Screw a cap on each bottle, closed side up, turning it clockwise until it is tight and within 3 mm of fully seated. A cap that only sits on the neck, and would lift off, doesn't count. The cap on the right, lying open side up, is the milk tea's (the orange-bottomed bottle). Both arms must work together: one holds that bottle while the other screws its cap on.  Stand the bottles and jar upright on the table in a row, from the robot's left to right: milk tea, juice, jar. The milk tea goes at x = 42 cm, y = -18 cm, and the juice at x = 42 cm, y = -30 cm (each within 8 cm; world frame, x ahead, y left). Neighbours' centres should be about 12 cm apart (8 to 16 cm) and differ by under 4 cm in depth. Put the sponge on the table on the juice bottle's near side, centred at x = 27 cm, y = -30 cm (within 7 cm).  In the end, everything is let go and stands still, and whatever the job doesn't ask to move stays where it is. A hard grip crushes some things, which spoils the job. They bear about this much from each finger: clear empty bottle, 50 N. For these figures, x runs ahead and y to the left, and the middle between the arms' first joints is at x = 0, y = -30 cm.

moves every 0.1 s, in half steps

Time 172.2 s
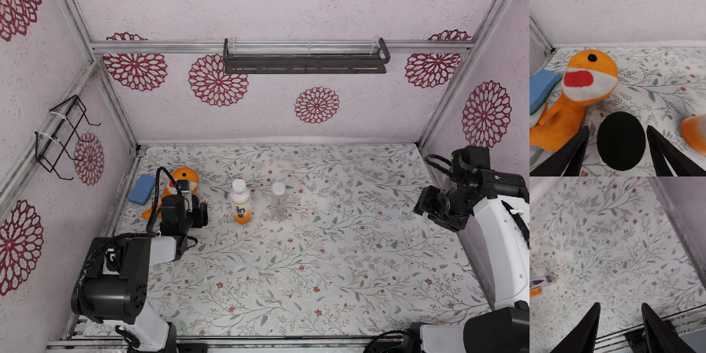C551 R604664351502594535587515454052 L446702386501553585600501498072

L499504504
L501506503
L501506503
L501504503
L499504502
L499506502
L499504502
L499504502
L499506502
L499504502
L499506502
L499506502
L499504502
L499506502
L499506502
L499506502
L499506502
L499506502
L499504502
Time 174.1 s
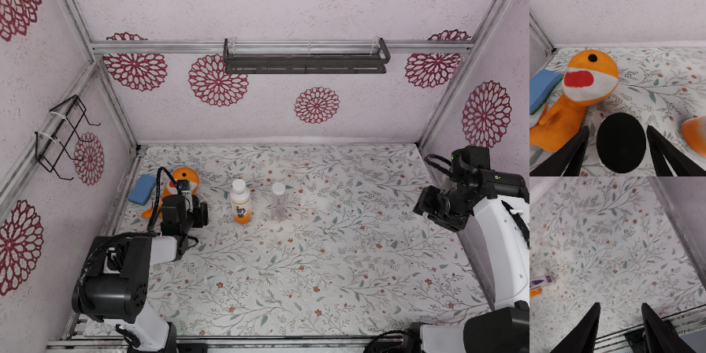C551 R604664351502594535587515454052 L446702387500553585600501499072

hold
hold
hold
hold
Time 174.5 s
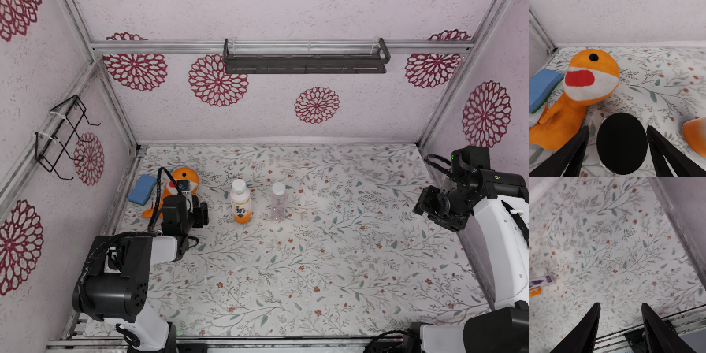C551 R604664351502594535587515454052 L445702387499553585600501501072

hold
L502500501500500500460
L502500501500500500460
L500500500500500500477
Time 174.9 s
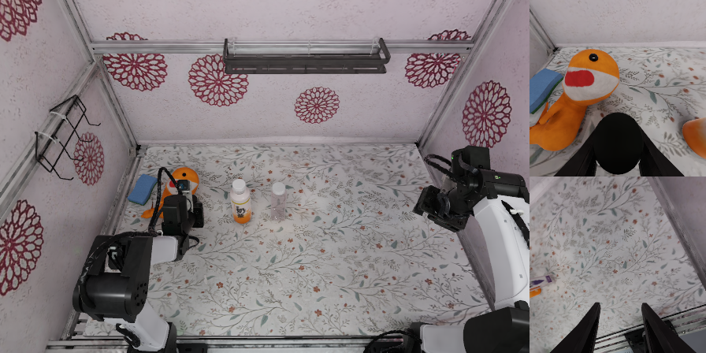C551 R604664351502594535587515454052 L446702387499552585600501501041

L500500500500500500490
L500500500500500500490
L500500500500500500490
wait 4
L500496500
L501492498
L508480490
L515468482
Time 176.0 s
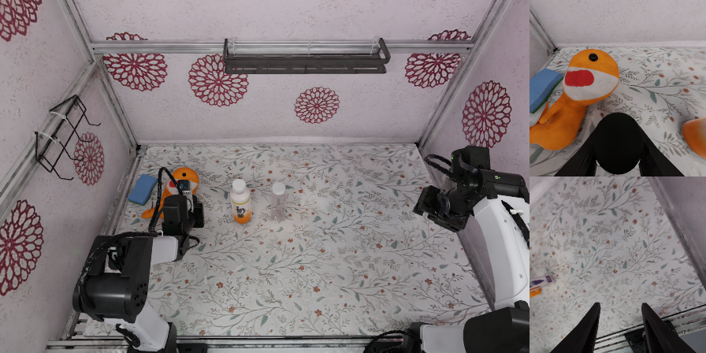C551 R604664351502594535587515454052 L446702386499553585600501501041

L532458462
L544448449
L552452439
L552466433
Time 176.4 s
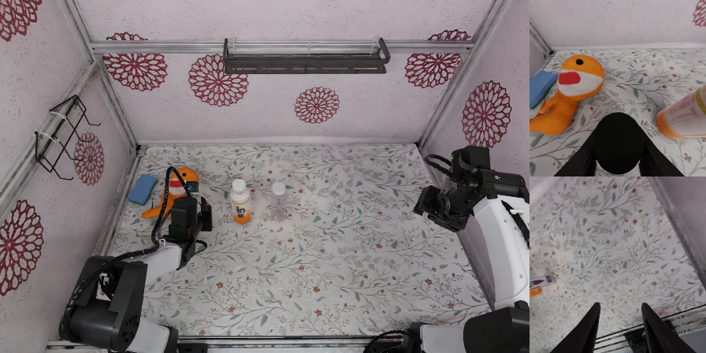C551 R604664351502594535587515454052 L456696379502553585600501497041

L543482434500492500490
L542490436500490500490
L545490441502490501490
L546488446503488499490
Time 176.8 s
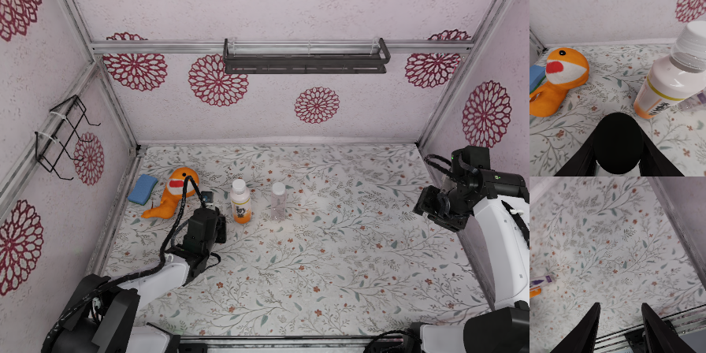C551 R604664351502594535587515454052 L467695369503554584600502495041

L549486455504488499490
L551486462504486499490
L548484470504484499490
L555480487507484498490
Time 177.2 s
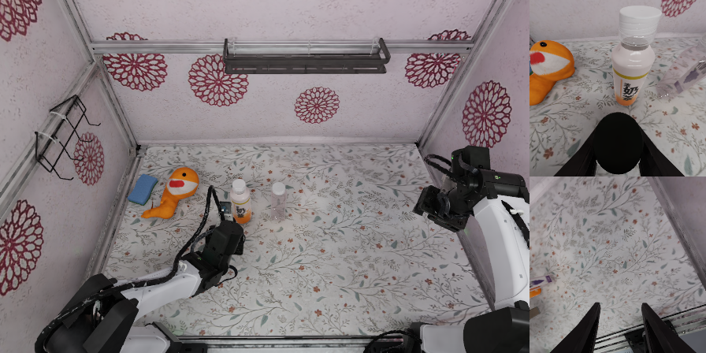C551 R604664351502594535587515454052 L479696362503555583600503494041

L559478499507484498490
L562478504507484498490
L566478505507484498490
L565480507507484498490
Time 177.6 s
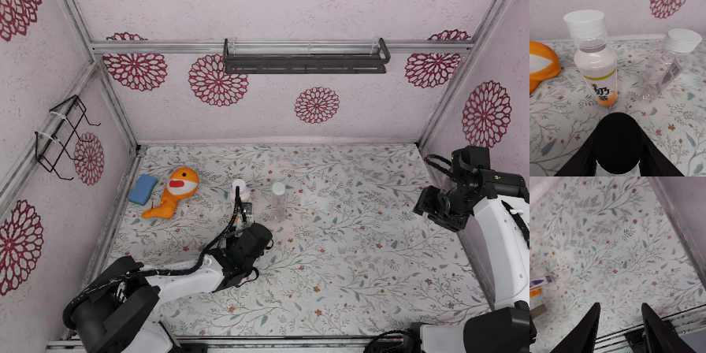C551 R604664351502594535587515454052 L494695361502555584600502496041

L567482508506486500490
L535484508506486500490
L536484506506486500490
L542484506506488502490
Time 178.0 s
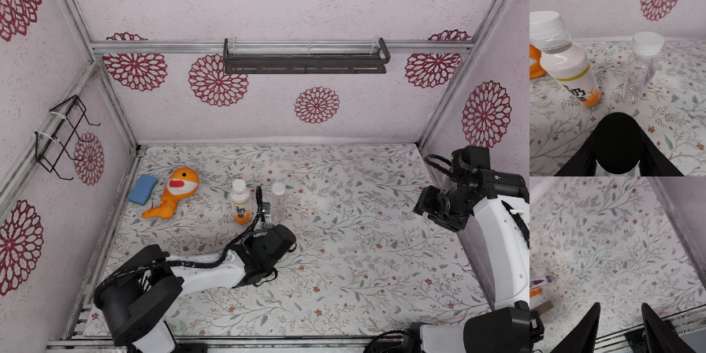C551 R604664351502594535587515454052 L505695362501554584600501498041

L563484508505488504490
L545484504506490502490
L540486507505490504490
L540488511504488506490
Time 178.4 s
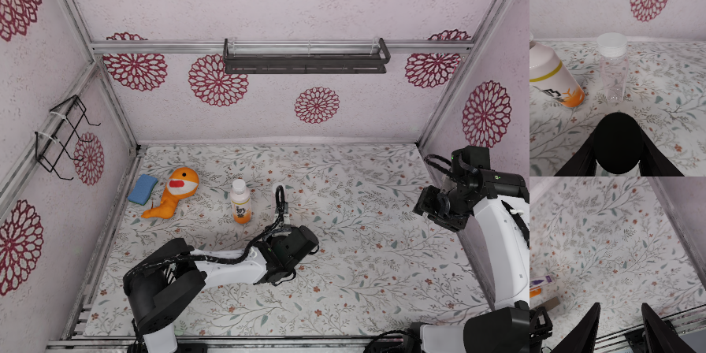C551 R604664351502594535587515454052 L516695362502554584600500498041

L553488518506488506490
L561486525507490504490
L559488530504492506490
L549488537504490506490
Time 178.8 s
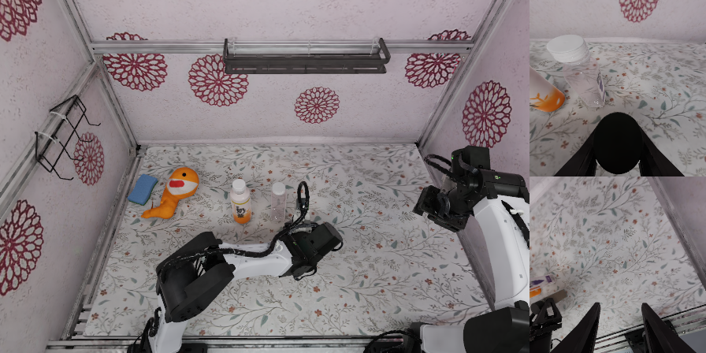C551 R604664351502594535587515454052 L530695366502554584600499499041

L542490550504490508490
L535492558506490508490
L532492563506492508490
L522500573505492510490
